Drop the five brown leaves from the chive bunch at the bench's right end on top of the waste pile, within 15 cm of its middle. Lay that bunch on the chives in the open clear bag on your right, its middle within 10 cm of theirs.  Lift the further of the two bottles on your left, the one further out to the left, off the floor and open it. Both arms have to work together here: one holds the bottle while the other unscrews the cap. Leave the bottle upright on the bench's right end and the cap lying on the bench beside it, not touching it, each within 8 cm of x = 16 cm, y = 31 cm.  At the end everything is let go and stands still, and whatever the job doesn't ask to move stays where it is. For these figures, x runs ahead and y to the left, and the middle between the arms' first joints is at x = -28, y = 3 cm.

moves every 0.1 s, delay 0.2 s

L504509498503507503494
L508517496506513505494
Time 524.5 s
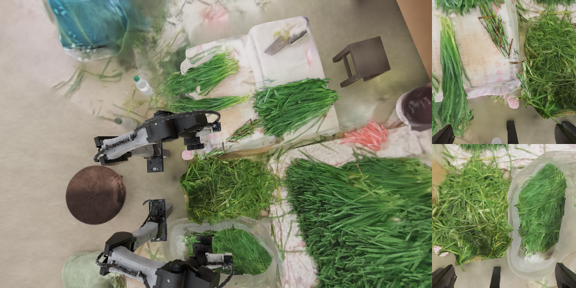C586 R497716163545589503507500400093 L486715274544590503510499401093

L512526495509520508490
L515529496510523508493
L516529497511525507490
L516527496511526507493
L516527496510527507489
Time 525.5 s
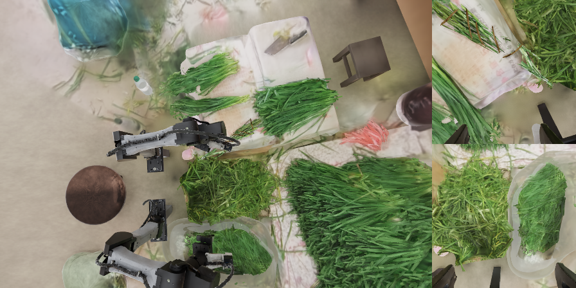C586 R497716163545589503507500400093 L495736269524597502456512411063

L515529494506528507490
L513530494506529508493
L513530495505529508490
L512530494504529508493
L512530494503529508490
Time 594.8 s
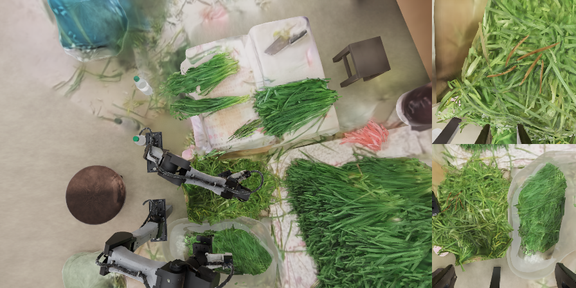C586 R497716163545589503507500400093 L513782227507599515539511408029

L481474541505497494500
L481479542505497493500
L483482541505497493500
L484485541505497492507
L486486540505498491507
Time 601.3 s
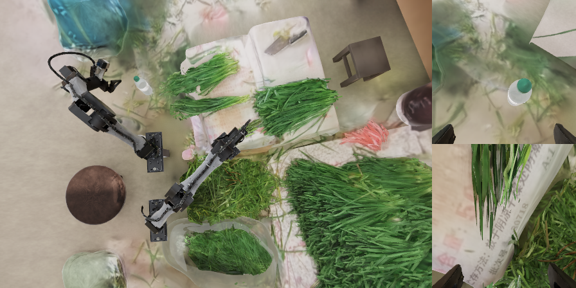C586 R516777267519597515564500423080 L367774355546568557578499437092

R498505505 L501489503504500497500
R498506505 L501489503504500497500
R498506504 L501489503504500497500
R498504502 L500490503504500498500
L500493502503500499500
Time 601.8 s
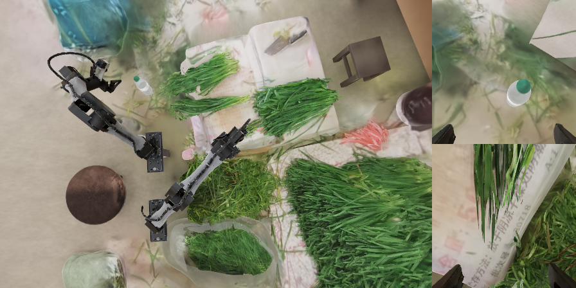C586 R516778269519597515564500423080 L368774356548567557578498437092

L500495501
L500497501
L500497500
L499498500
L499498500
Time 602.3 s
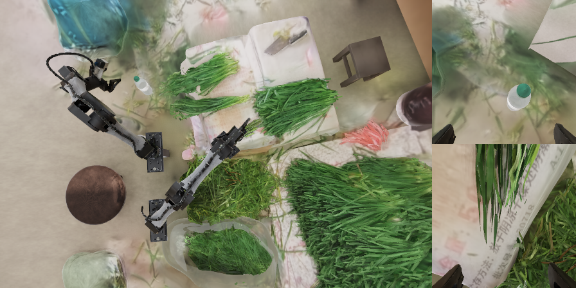C586 R515779269519597515564500423080 L368772356549565559578498437092

L499498500
L499498500
L499498500
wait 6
R501508501 L500509495503499498500
R503517502500499500500 L500519491507497495500
R503526503 L502532488509497492500
R503534502 L503539490511497491500
R502534500 L503541497513499492500
R501530499 L504548501513500492500
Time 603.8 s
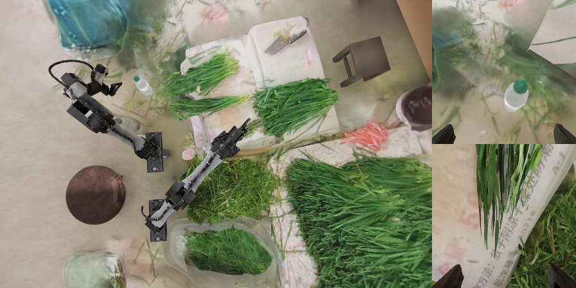C586 R516783270519597516564500423080 L367778352549559564580498440092

R501523499 L505553502511501492500
R502519500 L505552501511501492500
R501515499499499500460 L505550501511501492500
R501514498498499501460 L506549500511501492500
R500514496498499501460 L509549499510501492500
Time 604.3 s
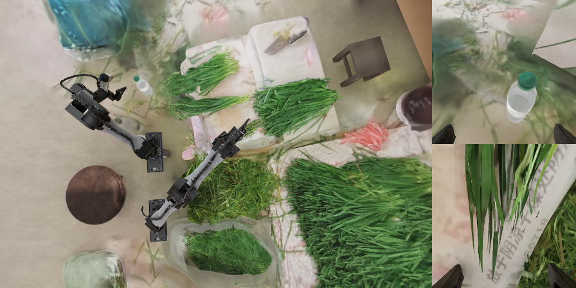C586 R517788271520597517564500423062 L367794352553546571580499441092

R497514497498499502460 L510549499510501492500
R497514497498499502460 L510548499510501492500
R497514497498499502460 L510547500510501493500
R498513497498499502490 L510546500510501493500
R497513497 L512545499509501493500
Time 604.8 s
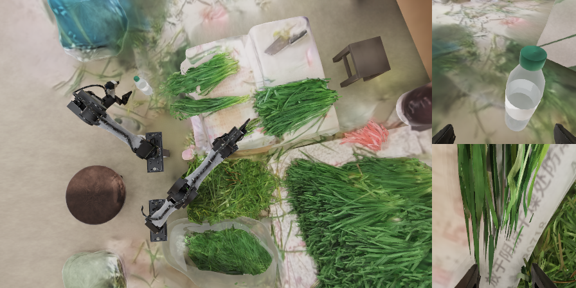C586 R517789271520597517564500423049 L369812352557534575580498440092

R496504494 L513545498509501493500
R495496491 L515544497508501492500
R494494490 L514533497506501493500
R493486487497499501490 L514529497504501494500
R492479485497499501490 L514525497504501494500
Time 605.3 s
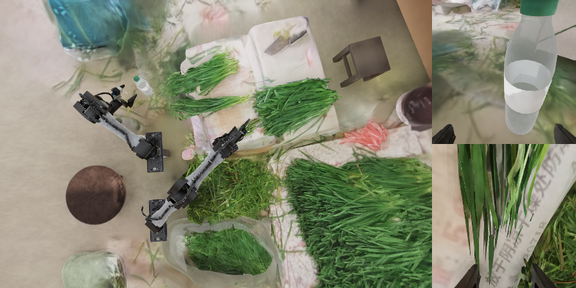C586 R517789271520596517564501423049 L370828353559523578580501440092

R492474484497499501490 L514526497503501494500
R491473484497499501490 L515524494501501493500
R491470485497499501490 L515518493500501494500
R492467486 L514513494500502495500
R493465487 L513511495499502495500
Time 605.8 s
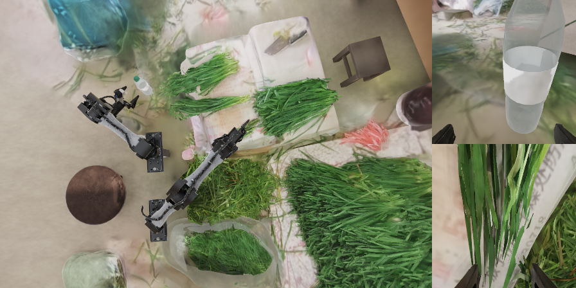C586 R516788269519597517565500424049 L370833353559519579580502440092

R494463488 L514512494498501495500
R495462489 L516513492498501494500
R496461490 L518514490497501494500
R497460491 L516513492497501494500
R499461492502500497490 L511508495498501496500
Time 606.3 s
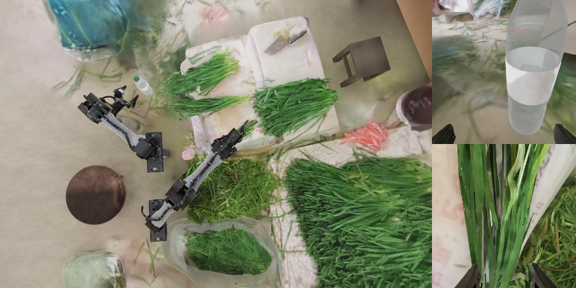C586 R514786267516598514565500424049 L371833353559517579580502440092

R500463494502500497490 L505502499
R502464496503501496490
R503465497503501496490
R503465497503501496490
R503465497503501496490
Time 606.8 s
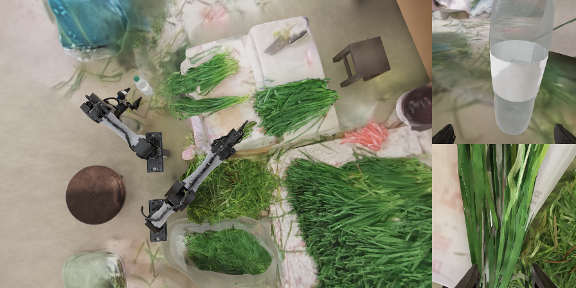C586 R513785265515598512565499424049 L374836352561517578579498439092

R504467499504501496490
R505473501504501496490
R505483502503500497490
R503494503
R502501502
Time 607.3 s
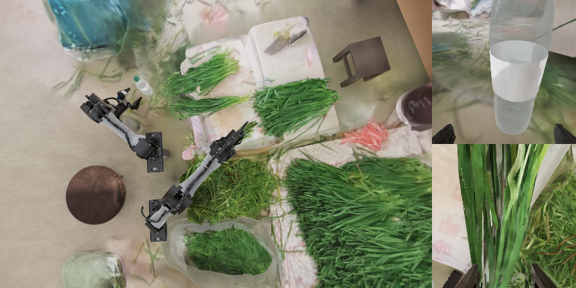C586 R513777264517597515565500424049 L374836352561517578579498439092

R501502502
R501502502
R501503501
R500504501
R500505500
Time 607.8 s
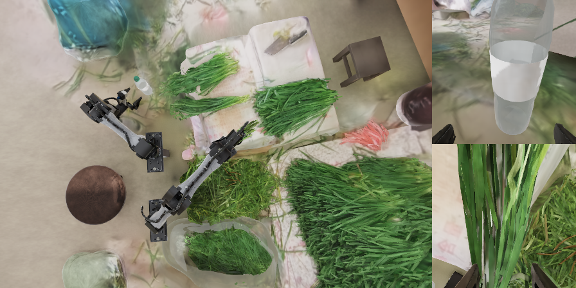C586 R513775265518597516565500424049 L374836352561517578579498439092

R500505500
R500505500
R500504500
R500504500
R500504500
R500504500
R500504500
R500504500
R500504500
R500505486500502500490 L508497504500502500500
R501504472500504500490 L516495508501503500500
R502500460500506500490 L522493513501505500500
R507483458503507496490 L520491518502505501500
R511472463506507493490 L512490522503504502500
R508474463506507493490 L507491522503503503500
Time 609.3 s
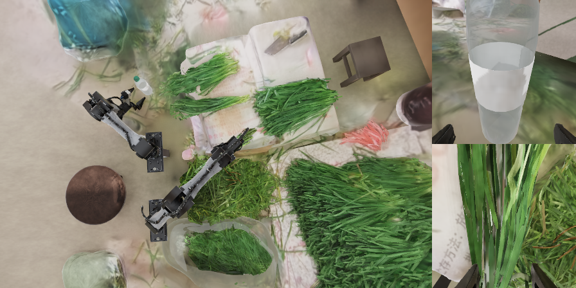C586 R512784253514598510562499421049 L382836353565516574576495435092

R508479464505506494490 L506492521503503503500
R507484463504506495490 L507494521503503502500
R506485463504506495490 L507496521502502502500
R506485463504506495490 L506497521502502502500
R505484463504505494490 L502500515502501502460
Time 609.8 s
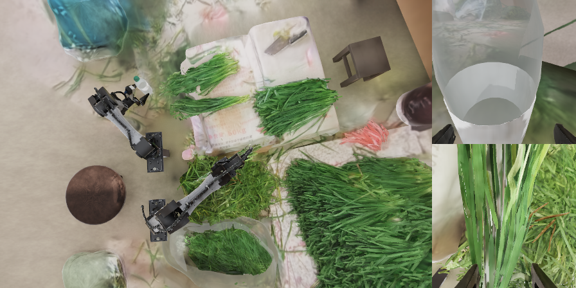C586 R514782236518598510553499415049 L387834360569515571572496431092

R506484464504505494490 L499502509501500502460
R506485463504505494490 L497505504500499502460
R506486463504505495490 L499506501500499501460
R505486463504505495490 L499506501500499501460
R504487463504505495490 L499506501500499501460
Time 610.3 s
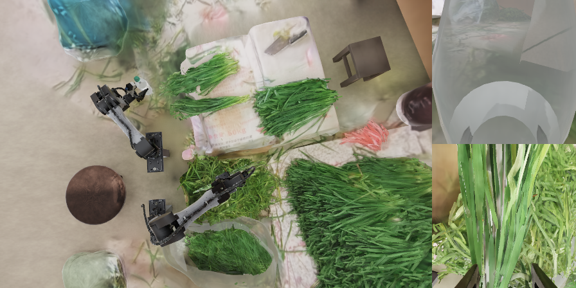C586 R516781219522597509544498410049 L388832363570514570571498429061

R504487464503504495490 L499505501
R504488464503504495490 L499505501
R504488464504504495490 L497495500
R503489463504504495490 L495484500500498502490
R503489464504504495490 L488474500500496502490
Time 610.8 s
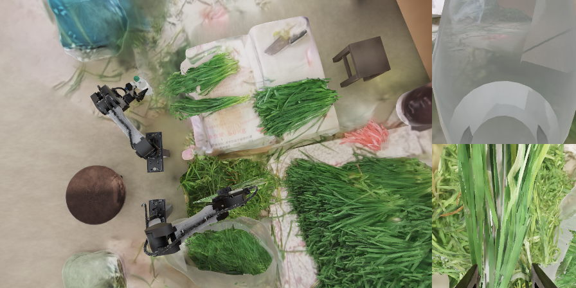C586 R517781201524597508536499407049 L388833363570514570571497430061

R504489464503503495490 L482463501500495502490
R504489465503503495490 L476452504502495501490
R503490465503503495490 L470442507504495501490
R503490465504503495490 L469435509506495502490
R503490465504503495490 L472433508506496501490
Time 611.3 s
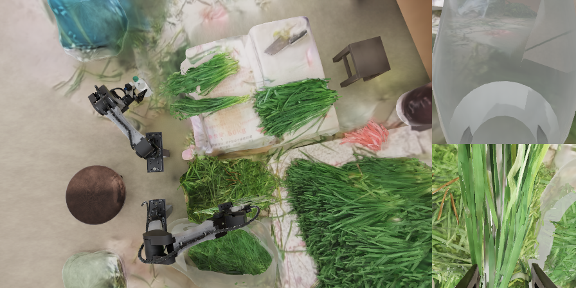C586 R518781184527596507527499404049 L385828361565519574576494435061

R503490468503503495490 L478432506506497500490
R503490472503502495490 L482431505506498500490
R502490479503501495490 L485433505506499501490
R502490480503501495490 L487431505506500502490
R502490480503501496490 L489430504506500501490
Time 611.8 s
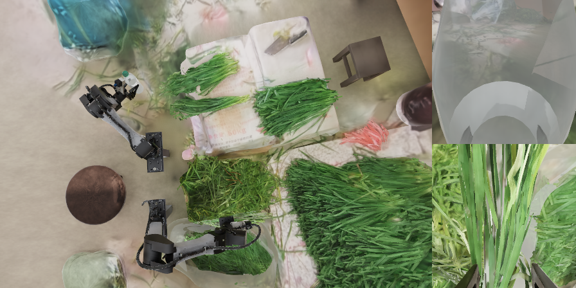C586 R519782168529596506519500402049 L378812362560519578580494440061

R502491479503501496490 L492430502505500500490
R503491477503502496490 L495430501505501500490
R504491477503502496490 L496431500505501500490
R506492478503502495490 L497431500504501500490
R507493478503502495490 L497431499504501500490
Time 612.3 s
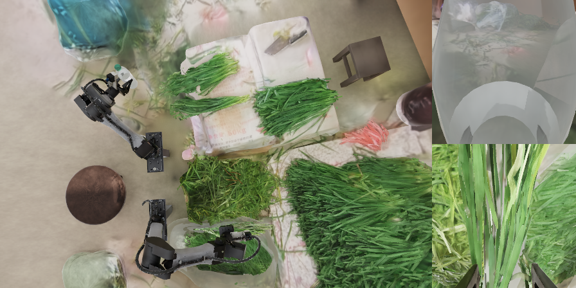C586 R519782157530595505514501401049 L376794364558518579581496441061

R509494477503501495490 L498430499504501500490
R509495477503501496490 L499432498504501500490
R510497477503501496490 L500432497504500500490
R509498477503502495490 L501432496504500500490
R509499478503502495490 L501432496504500500490
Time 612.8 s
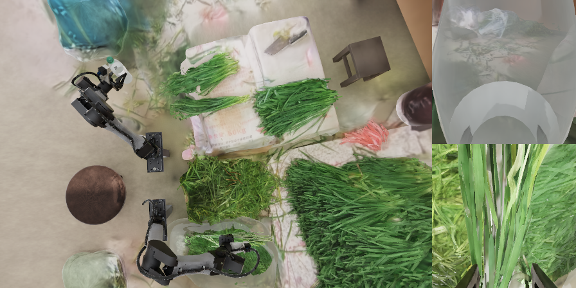C586 R519782146532595505508502400049 L375775365558518580581497442061

R509502474503502495490 L501431496504501500490
R511505471503502495490 L501430496504501501490
R511502480502501495490 L500442498504501501490
R510506480502501495490 L499453498505501502490
R510510479503501495490 L500465498505501502490
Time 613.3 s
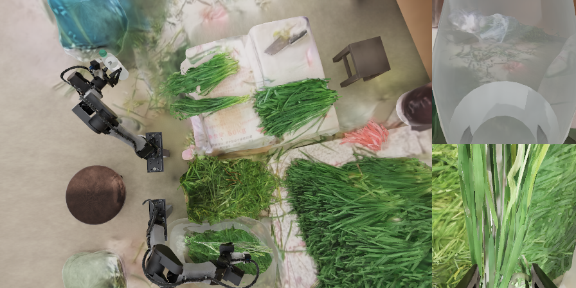C586 R520787134533594504501504400049 L375759364557518580582494443061

R512518476503502494490 L500471498505501502490
R510523473503502494490 L499470498506502503490
R510525477502502494490 L500469498507502504490
R512526481502501494490 L499470499507502504490
R514527485501500494490 L500474499508502504490
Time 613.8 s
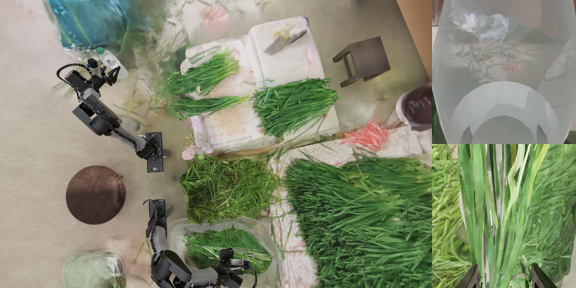C586 R519797125533594504496506400049 L375757364557518580582491444061

R514529487501500493490 L500483499506502502490
R513530489501500493490 L502494499503502500490
R512530490501500493490
R511519494501499494490
R511516496501499494490
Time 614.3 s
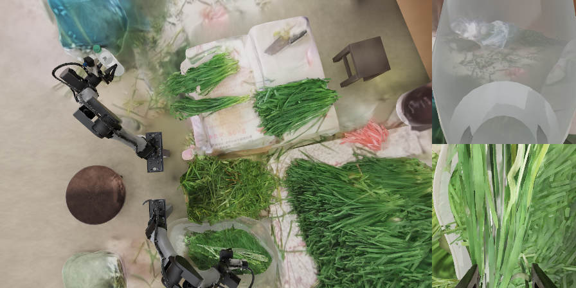C586 R520813119535594504494506400049 L375750364557515581582498442061

R511513497501499494490 L500502500
R511515497501499495490 L500503500
R508512498502499496490 L500503500
R508509498502499496490 L500503500
R509505498501499495490 L500503500
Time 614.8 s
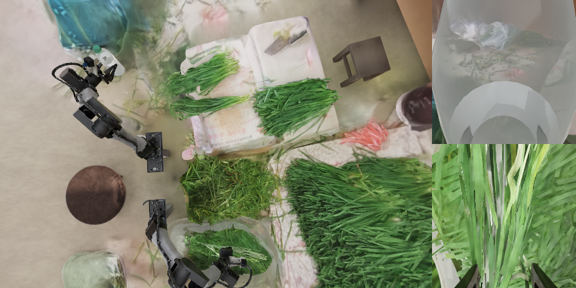C586 R521822118535594504494506400049 L375750364557515580581499442061

R509504498501499495490 L500503500
R508505499502499496490 L500503500
R507505499502499496490 L500503500
R507505499502499496490 L500503500
R507505500502499496490 L500503500
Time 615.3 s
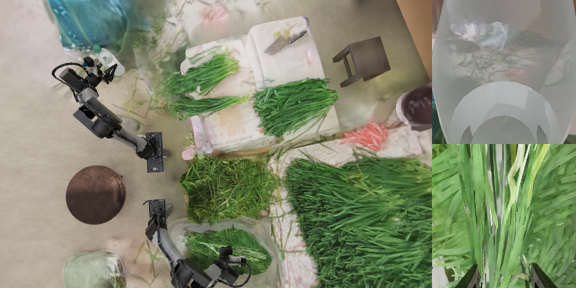C586 R521826117536593503494506400049 L375750364557515580581499442061

R507502501502499497490 L500503500
R507499501502499497490 L500503500
R507496501502499497490 L500502500
R506496501502499497490 L500502500
R506497502502499497490 L500502500
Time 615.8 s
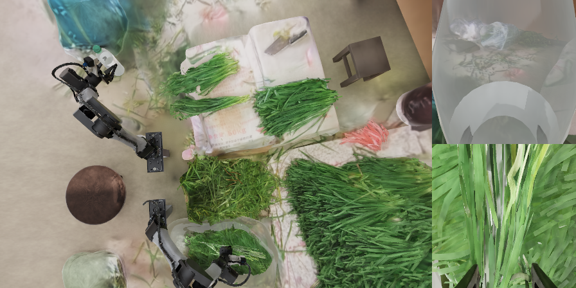C586 R521828117537593503494506400049 L375750364557515580581499442061

R505497502502499497490 L500502500
R503498501 L500502500
R502499501 L500502500
L500502500
L500502500
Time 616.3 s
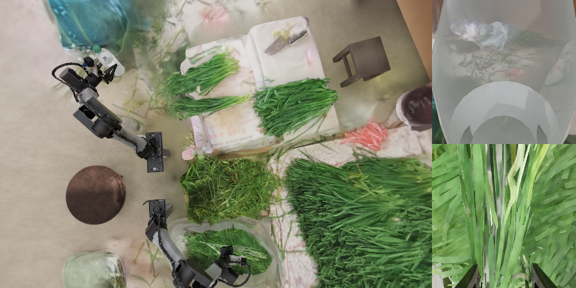C586 R523827117539592505495507400049 L375750364557515580581499442061

hold
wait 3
R500509500 L512500499500502501490
R499518500 L524499498499504501490
R499524500 L536499496499506501490
R498524501 L545494495500507502490
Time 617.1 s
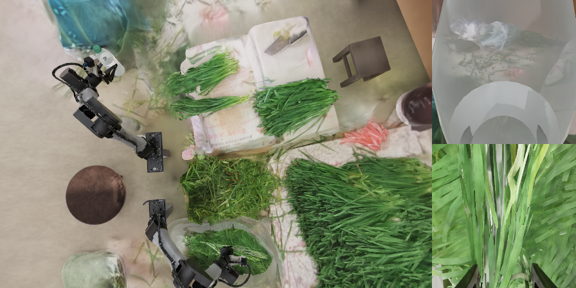C586 R523829117540592505495507400049 L376752363558515580581497442061

R498521500 L547487494501508504490
R497520500 L544482494503507506490
R496516499498501503525 L541482494503506507490
R495514498497502504525 L541487492502506506490
R495513498497502504522 L541491491501507505490
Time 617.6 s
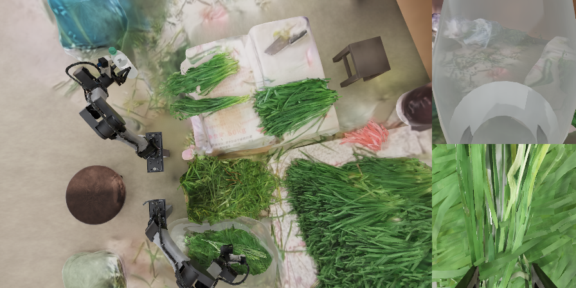C586 R524834117543590508496511401051 L394752361567517572574495433061

R495512507499500504500 L541492491501507505490
R494501508499500504500 L541493489500507505490
R493491508500500504500 L541492487501507506490
R491477508500500504500 L538492487501507506490
R490462508500500504500 L536493486501507506490
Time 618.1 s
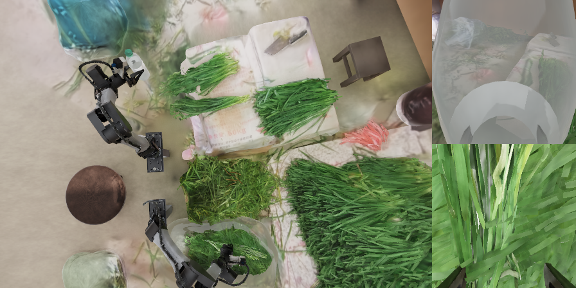C586 R524834115542590505495508400073 L411750358575519563565496424061

R491461507500500504500 L527495489501505505490
R491457508500501503500 L528496487500505505490
R486461513501502505500 L531496485500506505490
R482474516503502507500 L526496487501505504490
R483475519503504507500 L528495485501506504490
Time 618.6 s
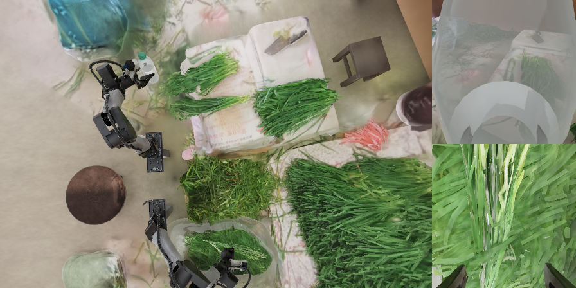C586 R524819115544590504495507400073 L424750353580523556558497418061

R484476522504505507500 L530496484501507504490
R481475528505507508500 L535496480501508505490
R483472529505508508500 L539496477501510505490
R482472529505509508500 L538497475500510505490
R481475530505510509500 L536498475500510505490
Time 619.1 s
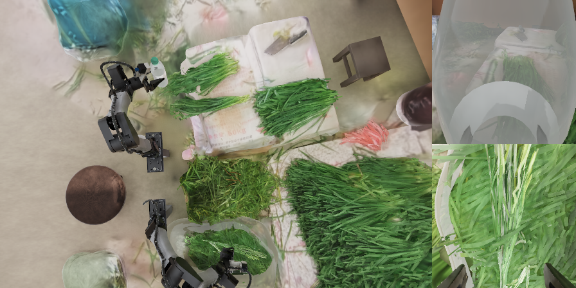C586 R522808120543590506491510401073 L437749347585525546548498412061

R479476530505511509500 L535499474500510505490
R478477530505511509500 L534499473500511505490
R478477530505512509500 L533500471500511504490
R478477529505512509500 L532500470500511504490
R478478529505512509505 L532501468500511503490
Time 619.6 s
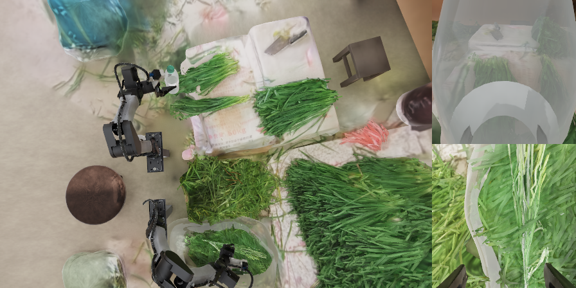C586 R521796130541591507483515403073 L452749338591529531533498406061

R477478528505512509505 L531500469501512503490
R477478528505512510500 L530500468501512503490
R476478528504511510500 L529500468501512503490
R476479528504511510500 L529500466500512502490
R477478527504512509500 L528500466500513501490
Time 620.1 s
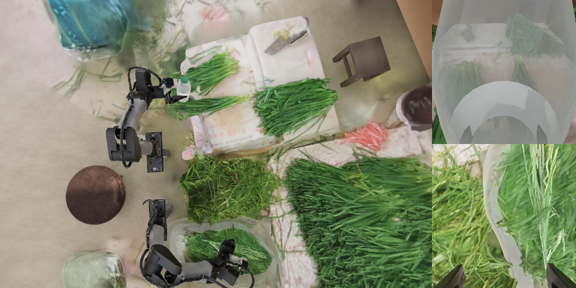C586 R519785140539592508472520406077 L465750326594531515516498401061

R477477526503512509500 L527501466500513501490
R478476525503512509500 L526501466500512501490
R479475524503512509500 L525501464501512500490
R481473522502512508500 L524500464502512500490
R481472522502512508500 L524499466503512499490
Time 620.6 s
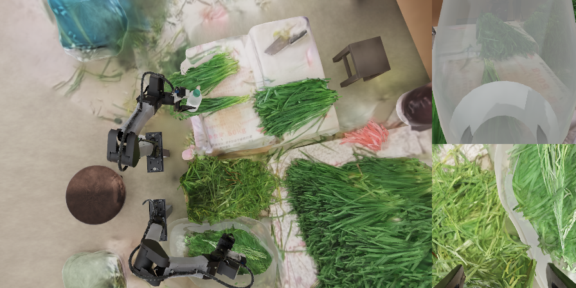C586 R515776150536593510463524411077 L477751312595532495497496400061

R481472523502512508500 L523498467504512499490
R480473522502512508505 L522499467504512499490
R480473522501513508505 L522499467504512498490
R479473521501513508500 L521500466504512498490
R479473521501513508500 L520500466505512498490
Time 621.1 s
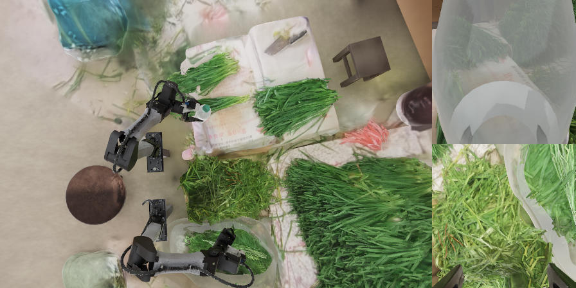C586 R513765160534593512453528416081 L487752297592531477477496403061

R479473520501513507500 L520500466505512497490
R479473519500513508500 L519500467506512496490
R478473519500513508500 L518501466506512496490
R479473518500513508500 L518502466506512496490
R477474518500513508500 L518503466505512496490
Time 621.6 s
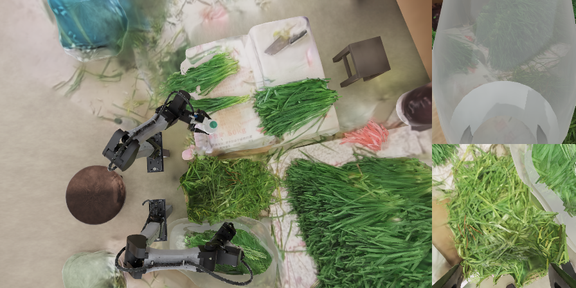C586 R511754170531594513444530423081 L495754281586530459458498409061

R477474517499513507500 L517505466505511496490
R477473517499513507500 L516506467505511496490
R477473517499513507500 L515506467505511495490
R478474516499513507500 L515505467505511494490
R478476517499513508500 L514505466505511493490
